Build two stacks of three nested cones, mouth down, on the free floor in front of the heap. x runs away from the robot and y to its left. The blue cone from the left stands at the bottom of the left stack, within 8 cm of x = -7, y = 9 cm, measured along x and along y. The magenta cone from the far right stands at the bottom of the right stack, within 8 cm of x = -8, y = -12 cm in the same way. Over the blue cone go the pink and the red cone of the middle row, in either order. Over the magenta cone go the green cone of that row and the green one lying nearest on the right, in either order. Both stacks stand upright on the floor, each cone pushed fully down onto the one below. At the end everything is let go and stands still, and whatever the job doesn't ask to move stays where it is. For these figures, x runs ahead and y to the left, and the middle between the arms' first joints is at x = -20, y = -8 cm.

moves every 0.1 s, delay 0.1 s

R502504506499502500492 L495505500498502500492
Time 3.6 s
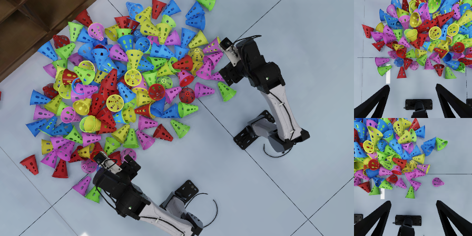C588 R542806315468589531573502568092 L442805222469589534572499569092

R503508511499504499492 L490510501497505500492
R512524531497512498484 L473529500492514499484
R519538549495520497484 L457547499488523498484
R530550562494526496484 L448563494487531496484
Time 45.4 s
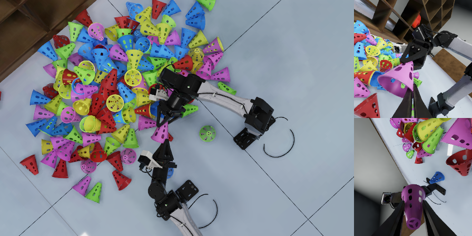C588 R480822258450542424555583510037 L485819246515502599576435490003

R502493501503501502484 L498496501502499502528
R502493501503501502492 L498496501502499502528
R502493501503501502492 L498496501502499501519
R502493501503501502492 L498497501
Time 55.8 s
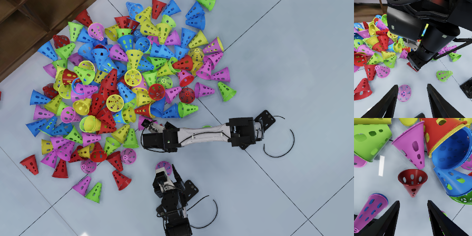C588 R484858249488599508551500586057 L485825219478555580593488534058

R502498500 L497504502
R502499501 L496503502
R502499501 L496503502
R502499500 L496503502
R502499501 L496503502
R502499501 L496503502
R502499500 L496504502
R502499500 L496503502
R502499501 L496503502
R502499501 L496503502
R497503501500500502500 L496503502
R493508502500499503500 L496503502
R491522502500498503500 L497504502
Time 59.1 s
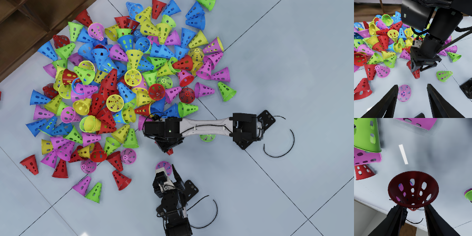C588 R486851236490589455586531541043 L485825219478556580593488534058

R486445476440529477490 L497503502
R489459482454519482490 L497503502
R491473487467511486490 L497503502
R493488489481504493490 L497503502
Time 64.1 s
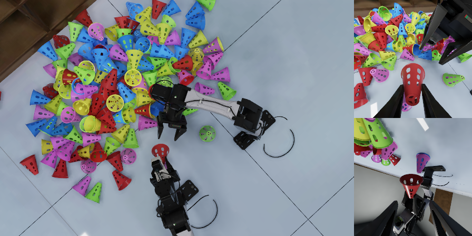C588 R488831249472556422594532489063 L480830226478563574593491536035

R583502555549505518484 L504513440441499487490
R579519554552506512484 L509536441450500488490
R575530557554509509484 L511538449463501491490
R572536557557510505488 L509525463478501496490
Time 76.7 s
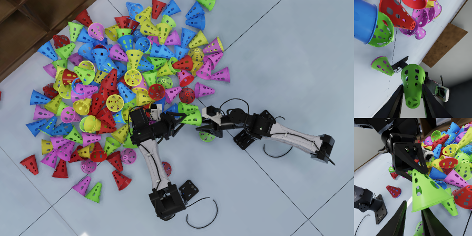C588 R515837259406533490505542591029 L503836267582544537513423563037

R528488538503515490500 L480492499501500505490
R538483555504522484500 L482498497499502508490
R542489570503529476500 L510512487499514519490
R541502568499527470500 L534520482501524529490
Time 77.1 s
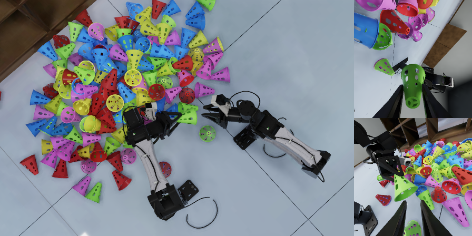C588 R522828277408534517529535589030 L498832267579547539518421559037

R538515556494522470500 L550521477507535541490
R538517548494519472500 L556516474513541549490
R529514526495512480500 L541505472522541554490
R518509509497505487500 L527498475527541555490
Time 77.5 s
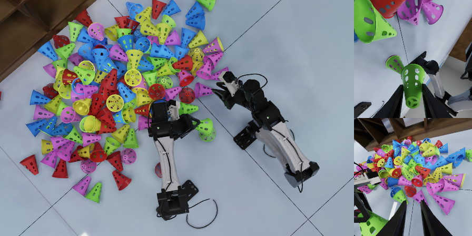C588 R532828298427555540561526575030 L517839260568573513564434539037

R510508498497501492500 L514489481532539555490
R507506496497499494500 L507484486534538554490
R505504496497499495500 L499483493532530546490
R504503496497499496500 L493483500529522537490
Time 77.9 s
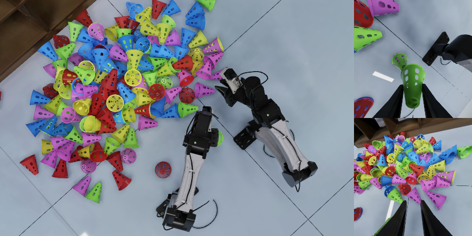C588 R535829300431559542564522574030 L531838250532594513594470485037

R504503497497500497500 L486493507521511525490
R504503497497500497500 L483504510514503516490
R504503497497500497500 L485507509509499510490
R504503497497500497500 L489503509508499506490
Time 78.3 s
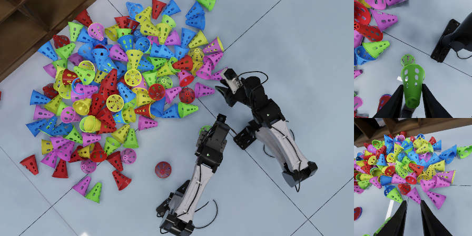C588 R535829300432560542564521574030 L531837248514596523594494466037

R504503497497500497500 L493496511509499504490
R504503497497500497500 L495494511509499503490
R503502497497500497500 L495495510508498502490
R502502498498500498500 L495495509507498502490
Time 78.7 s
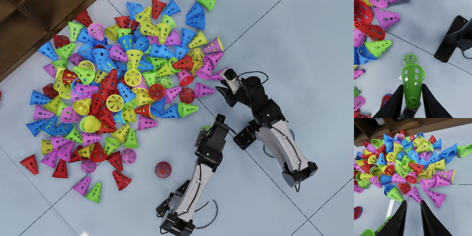C588 R535829299432561541564521573030 L529838248511596524594497466037

R501502499 L495495509507498502490
R501502499 L495495508507498502490
L495495508507498502490
L495495508507498502490
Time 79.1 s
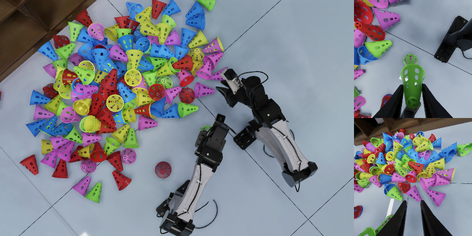C588 R536829299433562541565521573030 L529838248511596524594497466037

L495495508507498502490
L495495509507498502490
L496496507506498501490
L497497506504499501490
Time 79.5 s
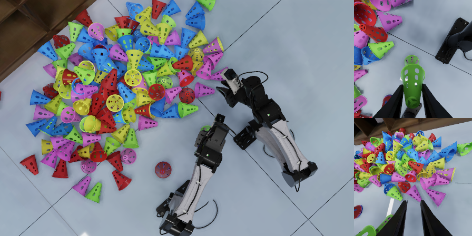C588 R536830299433562541565521573030 L529837249510596527594499466037

L498499504503499501490
L499499504
L499499503
L499499503
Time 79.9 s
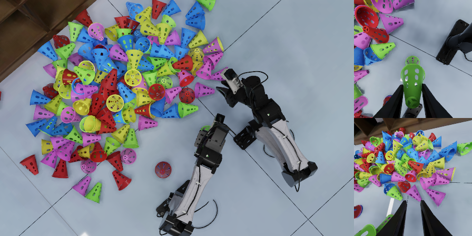C588 R536830299433563541565521573030 L529837249510595528594500466037

L498499503
L499499503
L499499503
L499499503
L499499503
L499499503
L499499503
L502506511504499498490
L506513520505498496490
L508535523505498494490
L509552526504498493490
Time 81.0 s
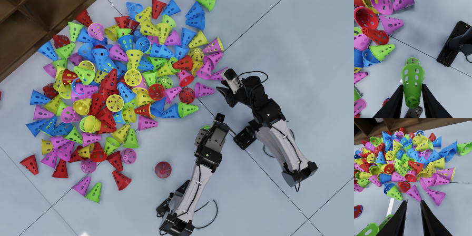C588 R536830299433563541565521573030 L529840251511595531594500466037

L506562517501498495490
L505558512499498496490
L506543508500499496490
L505532506499499497490
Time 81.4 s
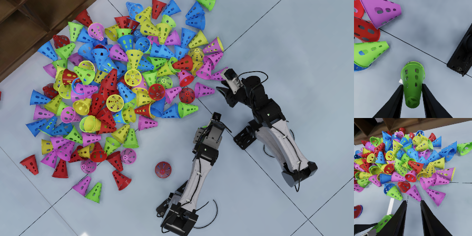C588 R536830299433563541565521573030 L528858252511595529595499468037

L504522505499499497490
L503519502498499498490
L503517501
L502515500498500499490
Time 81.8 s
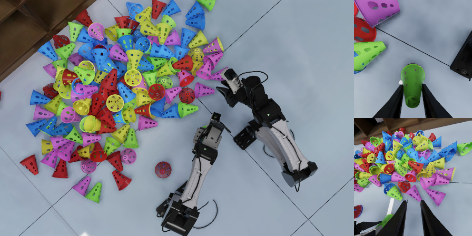C588 R536830299433563541565521573030 L529861253512594531595499468037

L502512500498501500522
L503510499499501500522
L501500498497500500515
L501487499496499498500
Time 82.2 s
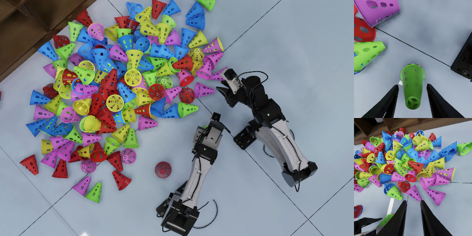C588 R536830299433563541565521573030 L529861253512594531595499468057

L494459503497499498500
L490433507499501498500
L470423513
L453427511
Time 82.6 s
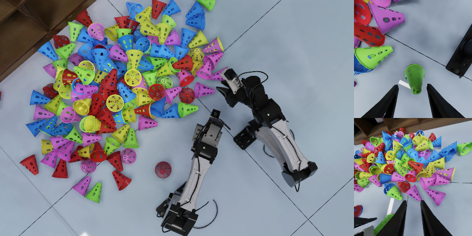C588 R536830299433563541565521573030 L527849257512594532595499469057

L440459505495502500500
L441487502492505501500
L465507497491507501500
L486511498493508500500
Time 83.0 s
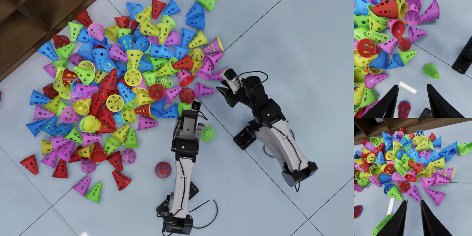C588 R536830299433563541565521573030 L506834262509593535596500473057

L502507500496507499500
L506503501497506498500
L506503501497504498500
L505503501497503497500
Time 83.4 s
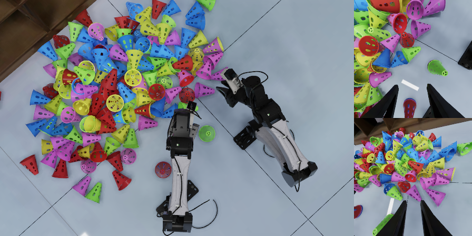C588 R536830299433563541565521573030 L503836262509594533595502469057

L505503501497502497500
L505503501497501497500
L506503501497501497500
L506503501497501497500
L505503501497501497500
L505503501497501497500
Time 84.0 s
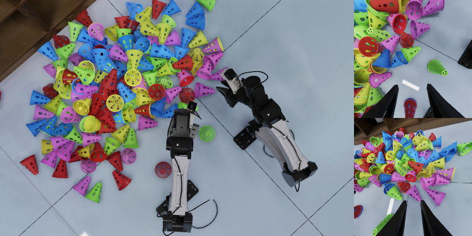C588 R536830299433563541565521573030 L503836262510594532595501468057

L504503501497501498500
L504502501497501498500
L504502501497501498500
L504501501497501498500
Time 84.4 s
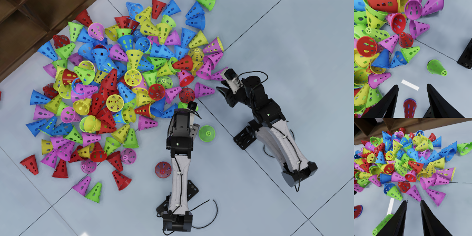C588 R536830299433563541565521573030 L504836262510594532595501468057

L504500501
L503500501
L503499502
L503500502
L504500502
L504500502
L503500502
L503500502
L503500502
L504500502
L504500502
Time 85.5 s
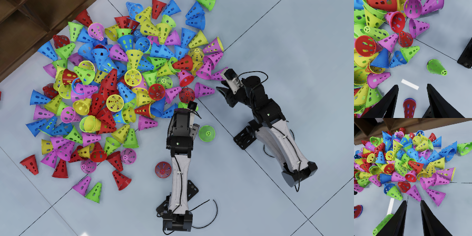C588 R536830299433563541565522573030 L504837261511595531595500468057

L503500501
L502499501
L502499501
L502499501
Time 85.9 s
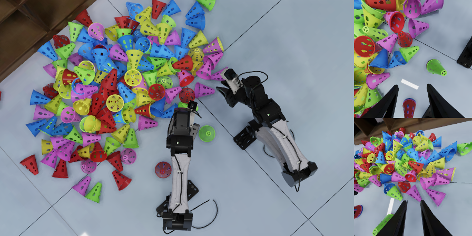C588 R536830299433563541565522573030 L504837262511595530595499467057

L503499501
L503499501
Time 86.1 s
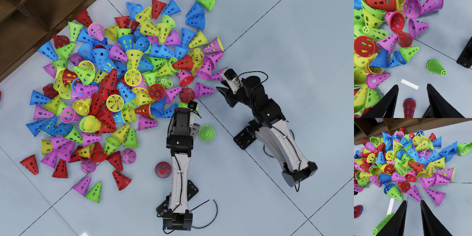C588 R536830299433563541565522573030 L504837262511595530594499467057

done
